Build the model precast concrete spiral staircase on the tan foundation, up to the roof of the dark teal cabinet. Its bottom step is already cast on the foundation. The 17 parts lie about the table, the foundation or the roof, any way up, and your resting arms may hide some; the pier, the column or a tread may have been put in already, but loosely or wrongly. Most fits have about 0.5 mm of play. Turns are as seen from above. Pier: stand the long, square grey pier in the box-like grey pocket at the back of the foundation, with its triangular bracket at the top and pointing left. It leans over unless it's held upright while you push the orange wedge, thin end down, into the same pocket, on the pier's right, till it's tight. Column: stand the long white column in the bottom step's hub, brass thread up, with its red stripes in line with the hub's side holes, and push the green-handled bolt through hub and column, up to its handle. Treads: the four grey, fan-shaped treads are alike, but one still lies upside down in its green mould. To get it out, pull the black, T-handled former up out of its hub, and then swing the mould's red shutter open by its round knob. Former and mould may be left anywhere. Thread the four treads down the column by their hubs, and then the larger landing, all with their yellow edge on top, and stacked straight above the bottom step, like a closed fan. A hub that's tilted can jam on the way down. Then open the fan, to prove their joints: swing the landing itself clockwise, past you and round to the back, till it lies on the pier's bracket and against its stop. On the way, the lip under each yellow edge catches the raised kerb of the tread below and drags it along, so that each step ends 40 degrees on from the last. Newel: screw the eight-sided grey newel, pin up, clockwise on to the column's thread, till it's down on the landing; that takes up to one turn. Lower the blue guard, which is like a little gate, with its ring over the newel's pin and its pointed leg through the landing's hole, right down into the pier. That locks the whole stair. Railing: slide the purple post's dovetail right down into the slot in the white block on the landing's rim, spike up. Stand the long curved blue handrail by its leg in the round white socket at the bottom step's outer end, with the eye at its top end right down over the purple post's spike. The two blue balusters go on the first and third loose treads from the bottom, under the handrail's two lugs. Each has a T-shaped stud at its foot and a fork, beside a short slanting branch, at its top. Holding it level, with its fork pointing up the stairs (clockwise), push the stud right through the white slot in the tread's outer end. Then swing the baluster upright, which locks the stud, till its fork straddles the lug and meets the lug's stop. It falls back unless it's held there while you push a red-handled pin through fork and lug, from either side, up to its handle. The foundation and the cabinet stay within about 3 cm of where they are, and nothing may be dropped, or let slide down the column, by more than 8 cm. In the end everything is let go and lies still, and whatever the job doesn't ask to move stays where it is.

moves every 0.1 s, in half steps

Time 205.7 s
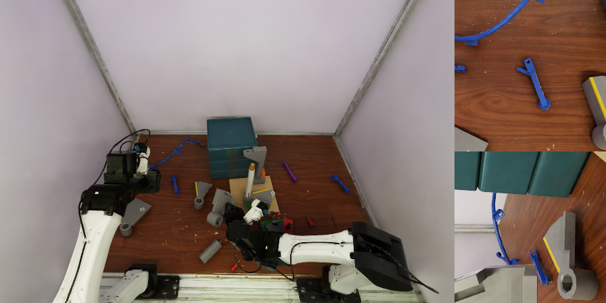C550 R498680340468531589525594476006 L433654355500571571600500500061

R546410521529518567496
R539416521527514559496
R531426516522510547496
R521436511519506538496
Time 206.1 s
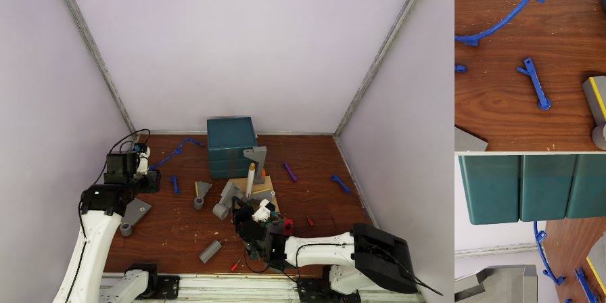C550 R503674344471516594504599484006 L433654355500571571600500500061

R519444507517502532496
R517454504513500525496
R517466504512500519496
R515472502509500515496
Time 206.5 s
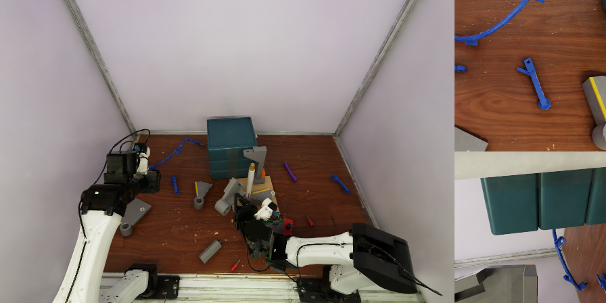C550 R505671345473511596496599488006 L433654355500571571600500500061

R514474501508498514496
R511478498506496510496
R506476499506496510496
R505476497506496510496
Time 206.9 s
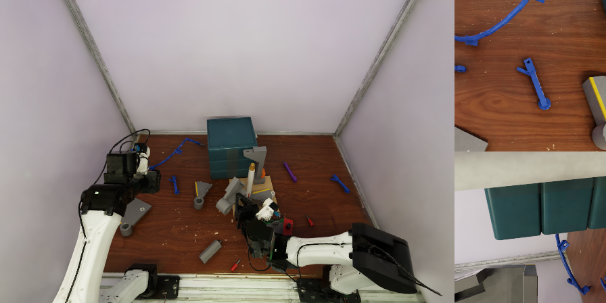C550 R506671346474510596495599488006 L433654355500571571600500500061

R504476495506494510496
R504476495506494510496
R502476496507494507496
R496480498504496507496
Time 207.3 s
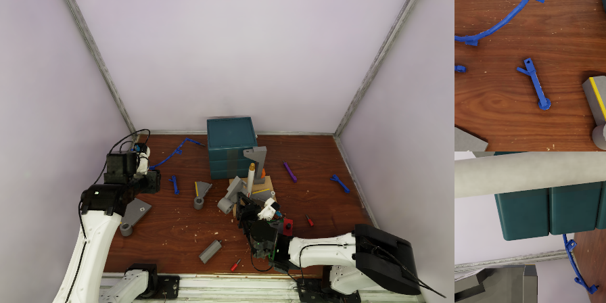C550 R507669346474507596492599490006 L433654355500571571600500500061

R494490499
R494498499
R496500498
hold
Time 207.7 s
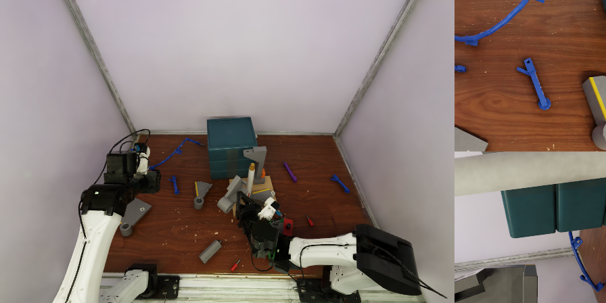C550 R507668345473506596491599491006 L433654355500571571600500500061

hold
hold
L516504492497498488500
L532506483494498475500
L549508472492498460500
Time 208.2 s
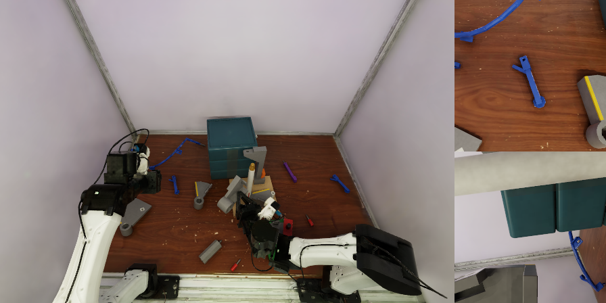C550 R507668345473506596491599491006 L434655354503572570600494502061

L560508463490498450500
L567508456490500445500
L569514455487500445500
L571522454484500444500
